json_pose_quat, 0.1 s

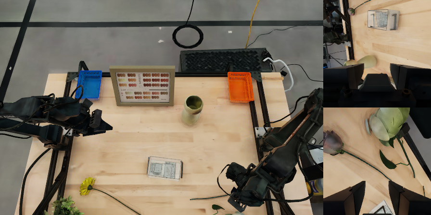R -217 -266 151, -26 25 -93, -71 61 36, 33. L -12 203 255, -4 -75 -66, 2 66 -75, 45. Camera -275 -10 1047, 40 2 -91, 1 -100 -1
{"right": {"position": [-0.217, -0.266, 0.151], "rotation": [0.067, 0.411, -0.894, -0.169], "gripper": 0.033}, "left": {"position": [-0.012, 0.203, 0.255], "rotation": [0.012, -0.018, -0.910, 0.414], "gripper": 0.045}}

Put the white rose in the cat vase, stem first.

{"right": {"position": [-0.247, -0.258, 0.141], "rotation": [0.015, 0.472, -0.870, -0.142], "gripper": 0.031}, "left": {"rotation": [0.011, -0.017, -0.911, 0.413]}}
